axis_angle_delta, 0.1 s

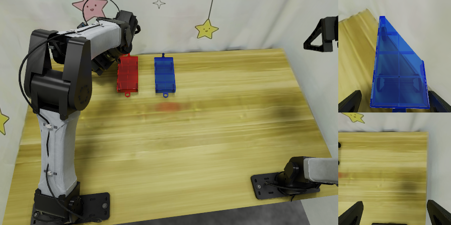R 276 -346 300, 45 3 -89, 2 -100 -3, 92. L 495 253 46, 38 59 -71, 83 -56 -2, 92. Camera -38 87 631, 44 -11 -89, -12 -99 6

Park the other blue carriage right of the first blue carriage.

right position: 0.0 0.0 0.0; gripper: 9.2
left position: 0.3 0.0 0.0; rotation: 0.07 -0.53 -0.85 0.6
